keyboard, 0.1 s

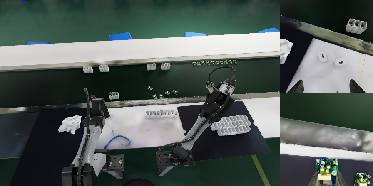R 492 909 559, 1 94 33, 97 -8 22, 25. L -253 806 409, -27 75 60, 92 1 40, 66. Camera 984, -1 83 56, 100 1 0

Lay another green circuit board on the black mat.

R> d7 f3 s7 x25
